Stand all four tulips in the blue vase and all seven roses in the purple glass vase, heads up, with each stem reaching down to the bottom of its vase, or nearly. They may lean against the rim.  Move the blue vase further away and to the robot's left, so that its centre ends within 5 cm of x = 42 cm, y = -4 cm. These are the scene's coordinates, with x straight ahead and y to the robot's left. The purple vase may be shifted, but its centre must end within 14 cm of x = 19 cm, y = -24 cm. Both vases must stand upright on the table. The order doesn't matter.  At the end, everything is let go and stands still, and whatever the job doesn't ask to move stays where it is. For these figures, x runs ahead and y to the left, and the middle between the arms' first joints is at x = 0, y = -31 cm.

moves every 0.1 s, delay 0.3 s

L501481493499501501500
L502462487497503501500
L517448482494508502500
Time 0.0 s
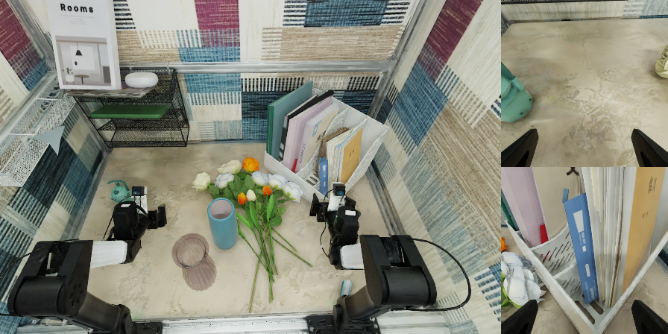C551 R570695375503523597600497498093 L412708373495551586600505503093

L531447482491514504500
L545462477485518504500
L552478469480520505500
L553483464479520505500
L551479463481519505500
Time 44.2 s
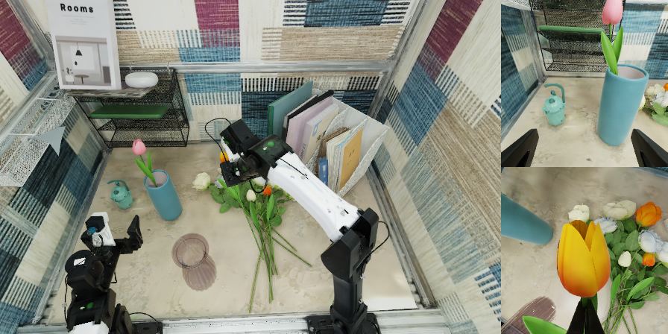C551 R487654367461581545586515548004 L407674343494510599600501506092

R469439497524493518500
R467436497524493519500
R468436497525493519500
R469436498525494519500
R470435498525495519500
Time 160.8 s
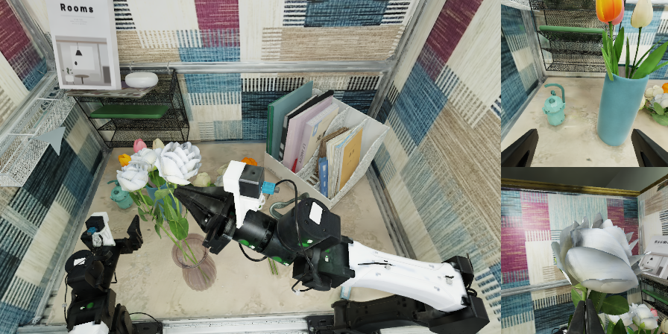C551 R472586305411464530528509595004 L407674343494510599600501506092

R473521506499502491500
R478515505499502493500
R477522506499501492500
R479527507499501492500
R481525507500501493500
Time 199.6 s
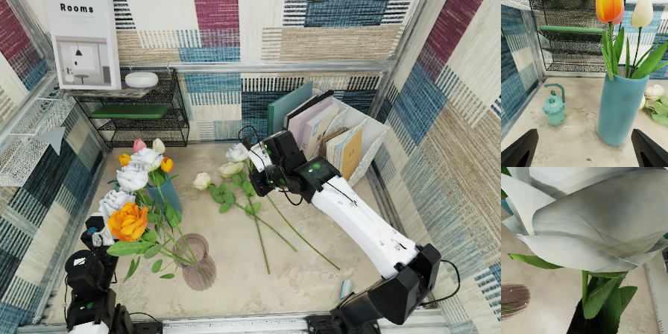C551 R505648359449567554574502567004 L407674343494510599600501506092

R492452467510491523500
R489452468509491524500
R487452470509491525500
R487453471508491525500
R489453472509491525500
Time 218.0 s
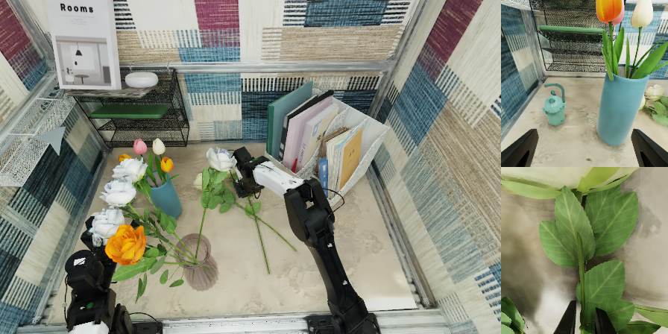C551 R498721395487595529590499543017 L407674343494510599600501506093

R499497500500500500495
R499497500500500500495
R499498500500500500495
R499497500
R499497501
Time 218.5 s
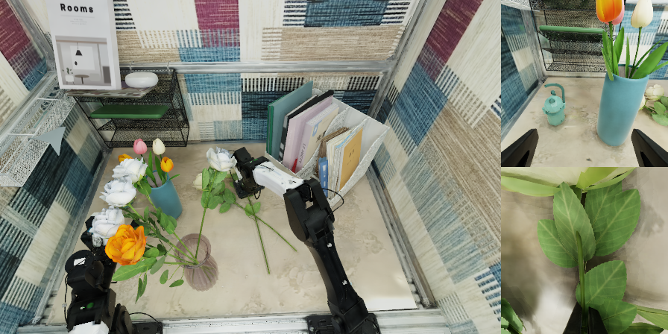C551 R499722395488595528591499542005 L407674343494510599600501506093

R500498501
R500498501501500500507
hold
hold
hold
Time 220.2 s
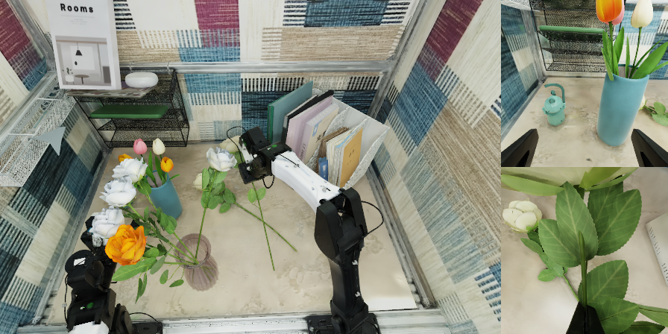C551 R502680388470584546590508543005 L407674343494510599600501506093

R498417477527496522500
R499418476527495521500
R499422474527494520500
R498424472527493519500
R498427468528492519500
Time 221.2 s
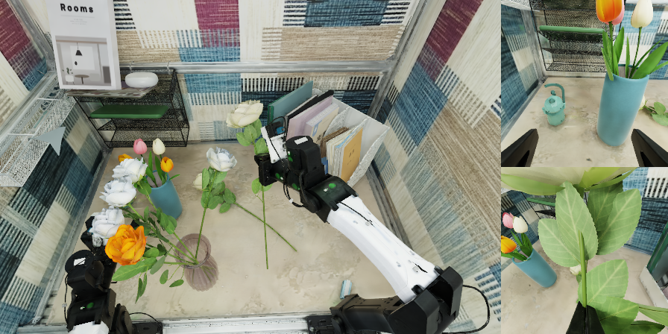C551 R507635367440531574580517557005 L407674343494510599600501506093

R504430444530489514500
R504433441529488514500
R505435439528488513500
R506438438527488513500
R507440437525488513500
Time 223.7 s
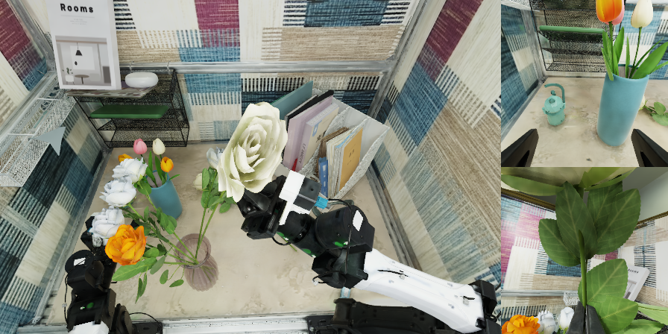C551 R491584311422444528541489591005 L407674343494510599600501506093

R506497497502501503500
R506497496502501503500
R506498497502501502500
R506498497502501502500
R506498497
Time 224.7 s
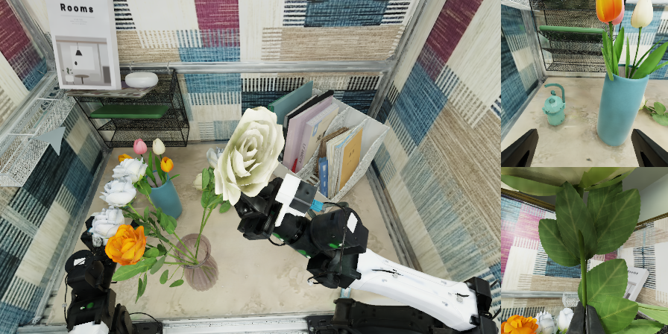C551 R492584311424442528542489590005 L407674343494510599600501506093

R498502501
R498502501
R498502501
R498502501
R498502501
R498502501
R498502501
R498502501
R498502501
R498502501
R498502500
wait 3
R492512496501504497500
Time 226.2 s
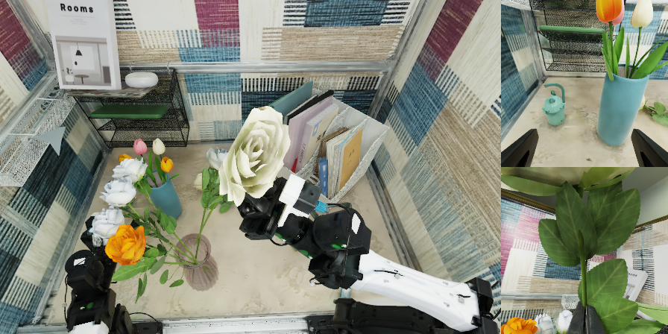C551 R492584310424441528542488590005 L407674343494510599600501506093

R485524491502507495500
R486523493502507495500
R486522494502507496500
R488519492502507498500
R490516490502505499500
R488521492502503498500
R488522495502503498500
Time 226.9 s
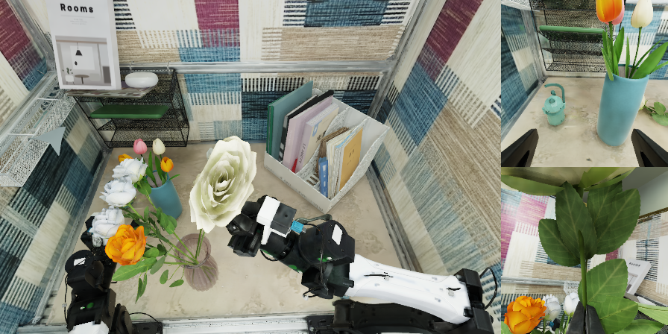C551 R485595306420449530543484589005 L407674343494510599600501506093

R493514496502502500500
R490518495502501499500
R489521495502501499500
R492515496
R490519498502500500500
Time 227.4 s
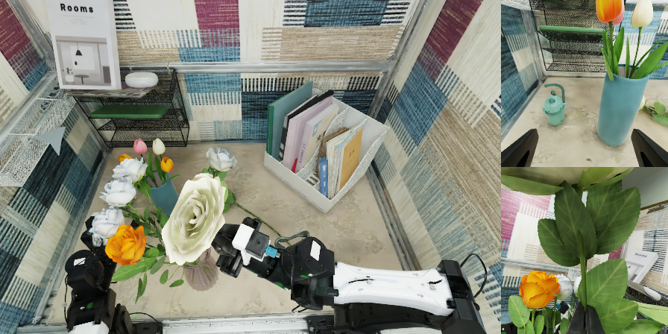C551 R478607303416455530543479588005 L407674343494510599600501506093

R490521500502500501500
R493517500
R491520501502500500500
R492518503502500501500
R492518503502500501500
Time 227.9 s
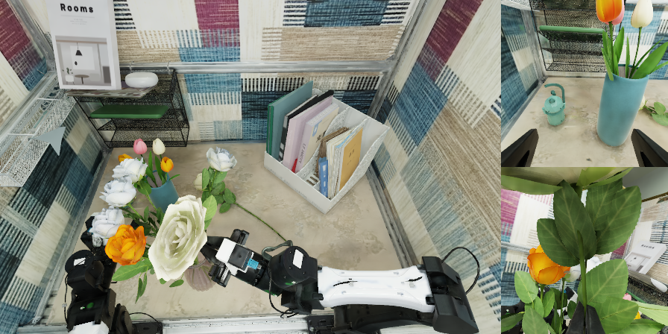C551 R471621302413462530541474588005 L407674343494510599600501506093

R494512502
R497507502502500502500
R499502501503500503500
R498503501502500503500
R497505501502500502500
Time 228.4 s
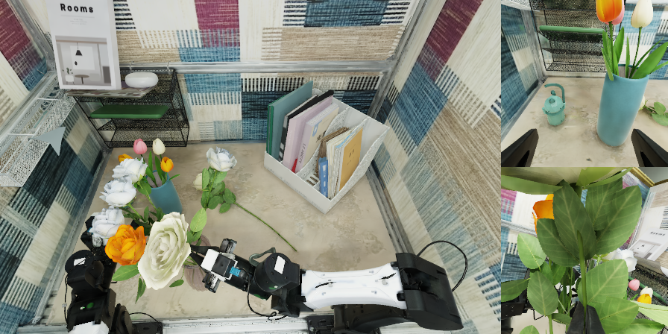C551 R467632303410468530539472588005 L407674343494510599600501506093

R498504501502500502500
R500500501502499503500
R500498502502499504500
R500498501502499504500
R499499500502499503500
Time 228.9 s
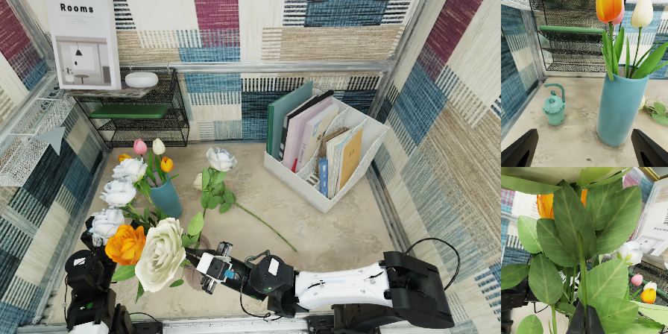C551 R465637304409470530539470587005 L407674343494510599600501506093

R500498500502500503500
R501495500502500503500
R502493500502500504500
R503493500502500504500
R503493500501499504500
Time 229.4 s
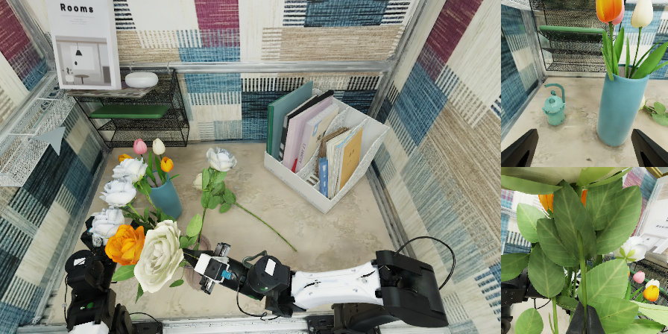C551 R464640304409471530538470587005 L407674343494510599600501506093

R503493500501499504500
R502492500501500504500
R502493499501500503500
R501495499
R501496499
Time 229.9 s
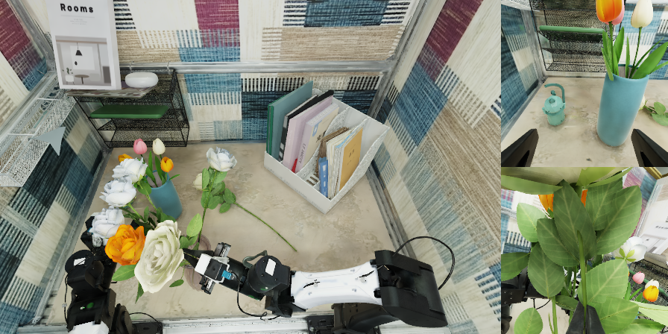C551 R464639304410470530539470587005 L407674343494510599600501506093

R501497499
hold
hold
hold
R500499500500500500516
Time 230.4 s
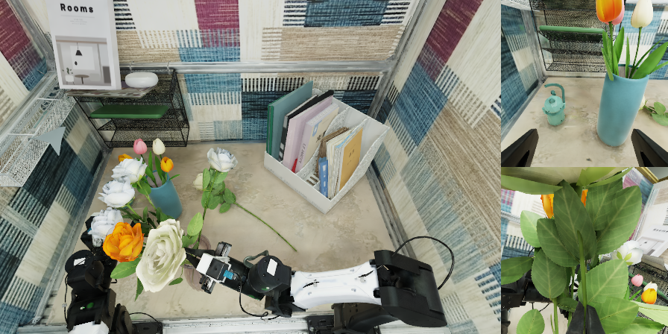C551 R464638304410468530539470587005 L407674343494510599600501506093

R500499500500500500516
R500499500500500500511
hold
hold
hold
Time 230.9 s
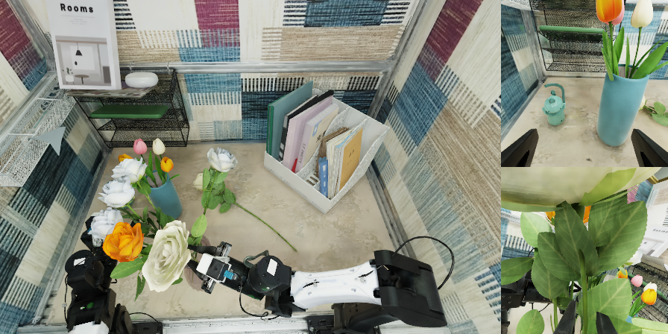C551 R464638304410468530540470587020 L407674343494510599600501506093

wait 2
R514501496
R528503491499499499500
R541506488
R531504490
R523519493494499494500
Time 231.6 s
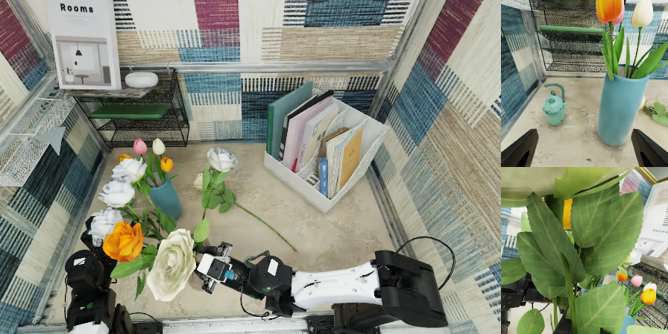C551 R467638304410468530540470587020 L407674343494510599600501506093

R518536495490499488500
R519546496487499485500
R517549498485498484500
R513554500482498483500
R508553501483498483500
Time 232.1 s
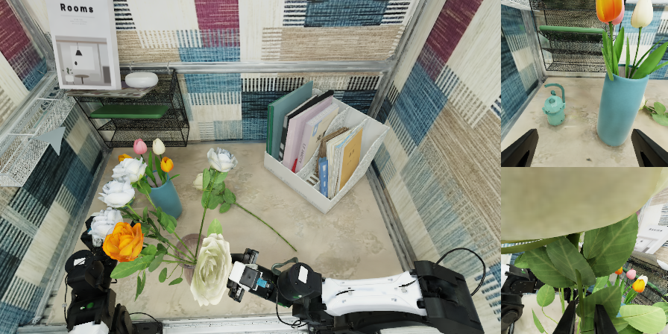C551 R481641299409471529537472589020 L407674343494510599600501506093

R508557501483498482500
R510557501482498482500
R511552501483498484500
R512553499483497483500
R513555498482497483500
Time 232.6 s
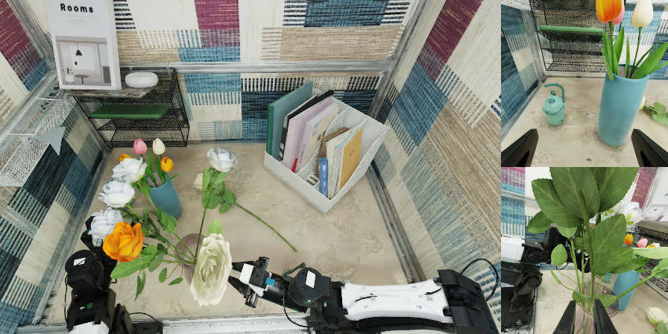C551 R486655299405491530531482593020 L407674343494510599600501506093

R511552498483497484500
R512554501482496482500
R513554505481496480500
R513549517481498480500
R511543523482499480500
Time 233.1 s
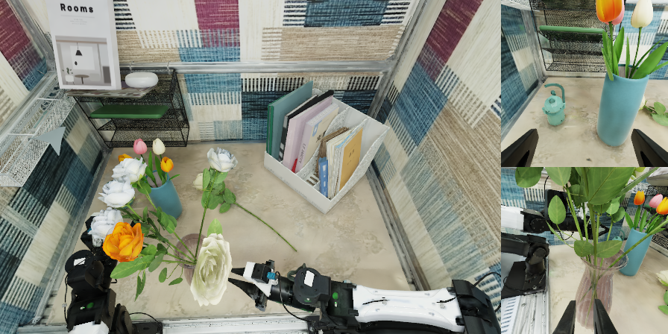C551 R491669300405511528527494596020 L407674343494510599600501506093

R507533525484499483500
R503523526485498486500
R501517527487497488500
R501515530489498488500
R499508519492496492500
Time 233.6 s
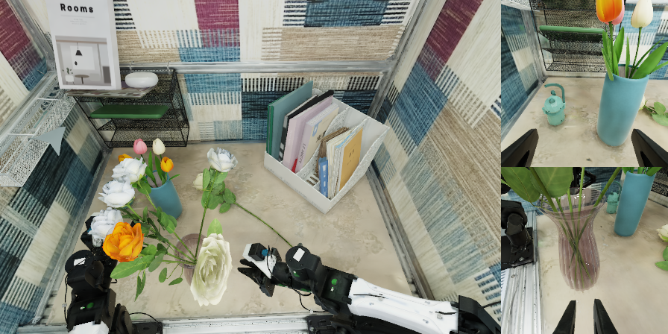C551 R496684313412539528533506594020 L407674343494510599600501506093

R499508520493496492500
R499509524492497492500
R500511535491499490500
R499508524493498493500
R499509523493497493500
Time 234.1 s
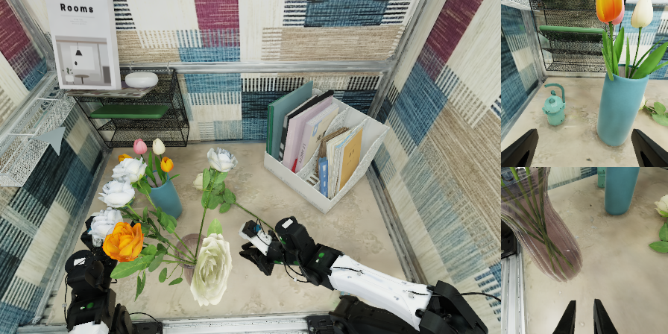C551 R497689326419553525537513592020 L407674343494510599600501506093

R499510525492497493500
R499513535491498491500
R500511525492498493500
R500511522492497493500
R501512524491497493500
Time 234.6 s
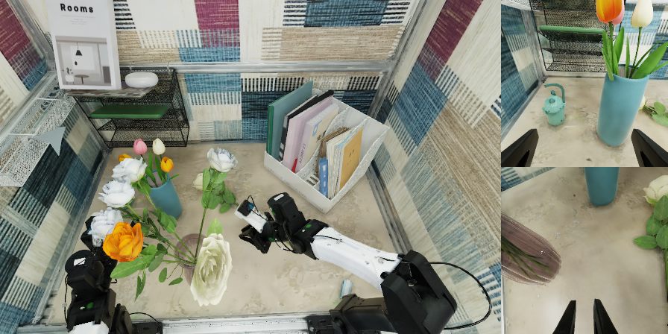C551 R496692341425563522540516590020 L407674343494510599600501506093

R500514534490498492500
R501514523491498493500
R500514520491498493500
R499515522490498492500
R498515533490499491500
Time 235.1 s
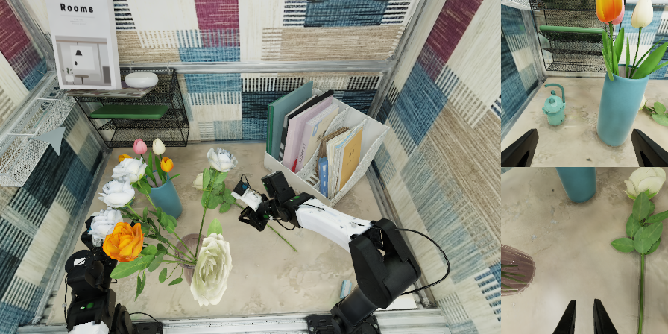C551 R495695356431570519543518589020 L407674343494510599600501506093

R501515523491499492500
R500515520491500489500
R497515521491501486500
R493515531492502484500
R499517519492502486500
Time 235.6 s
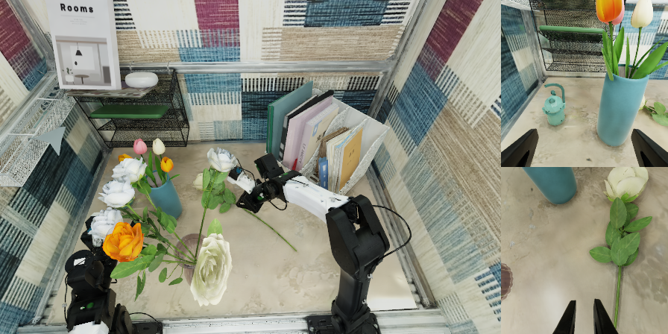C551 R493697368436576514544520588020 L407674343494510599600501506093

R498518509492503484500
R495517504493504482500
R490513508495504482500
R494514504495504484500
R500516500495506485500
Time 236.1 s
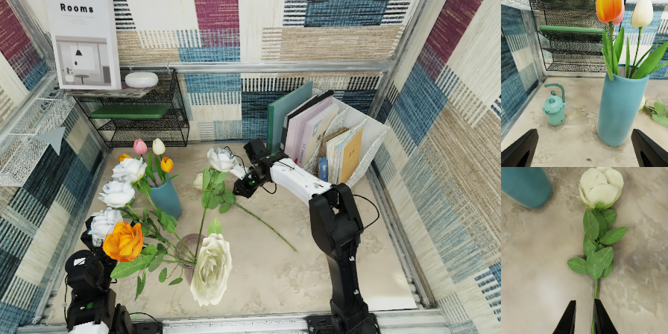C551 R488697382448584515549515586020 L407674343494510599600501506093

R503517498495506485500
R501515499496506487500
R499514499496505488500
R500515497496505489500
R500515498496505489500
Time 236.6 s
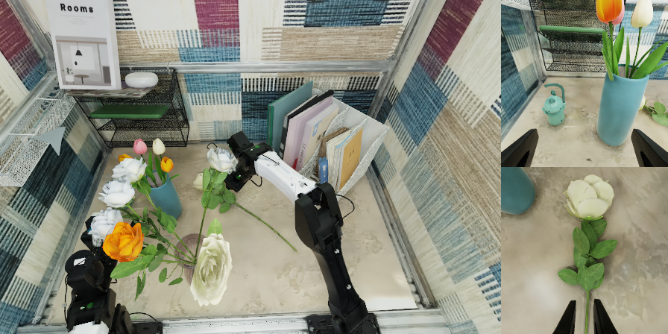C551 R483696386460589520553505584020 L407674343494510599600501506093

R500515497496505490500
R501514497496504491500
R504515494495504492500
R506515493495503494500
R506515493495502495500
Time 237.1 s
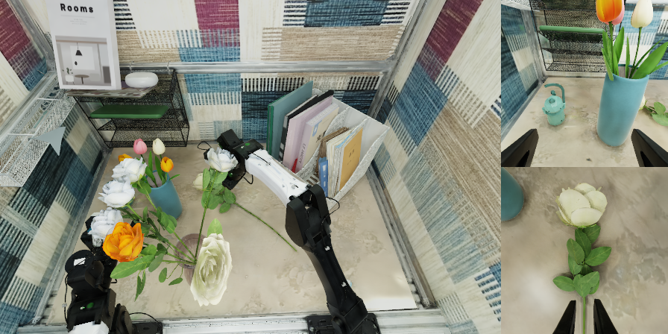C551 R480696388467592523556499583020 L407674343494510599600501506093

R505514493495502496500
R505514493495502496500
R504513494495501496500
R502511495496501497500
R500506497
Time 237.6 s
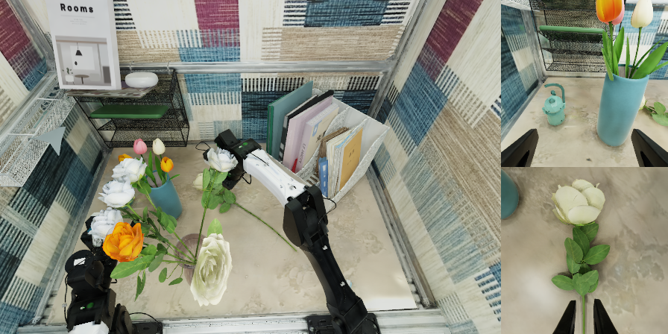C551 R481697388470593523558499582020 L407674343494510599600501506093

hold
R498494501
R499494502
R499495502
R499496501
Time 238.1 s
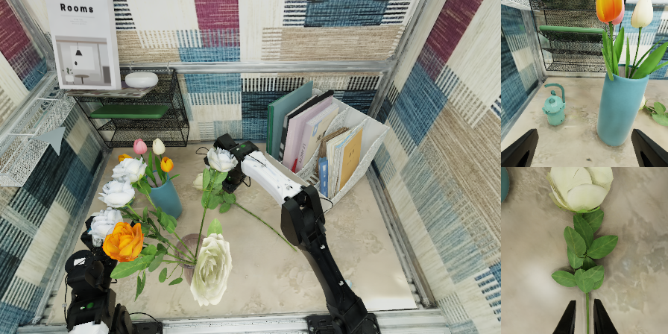C551 R482701386474595519559500581020 L407674343494510599600501506093

R499497501
R500497501
R500498501
R500498501
R500498501
R500498501
R500498501
R500498501
R500498501
R500498501
R500498501
hold
R501513501501498500500
R501527501501497500500
R501537501500496500500
R499525502501496501500
R496517505503497503500
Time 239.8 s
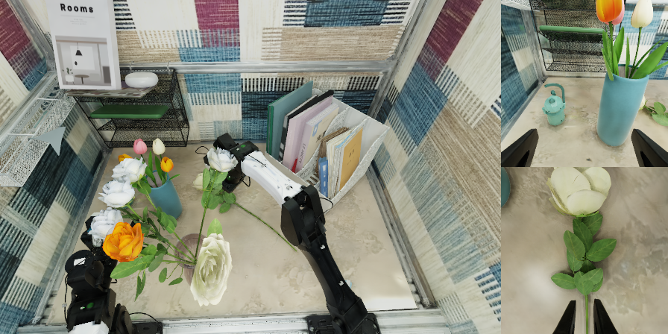C551 R482704386474595519558500581020 L407674343494510599600501506093

R497517505502498503500
R499519502
R499515502
R499514502
R499514500
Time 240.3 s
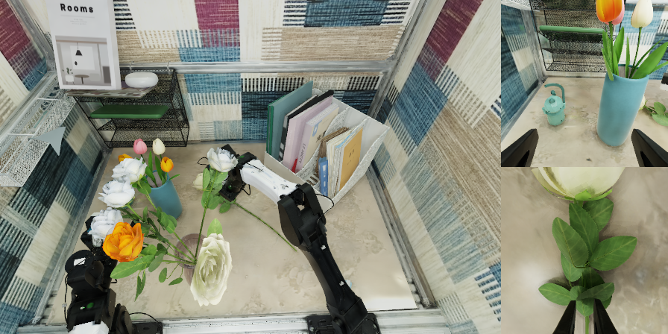C551 R482714386474595519557500582020 L407674343494510599600501506093

R500514499
R501516498
R501517497
R502517498
R501515497
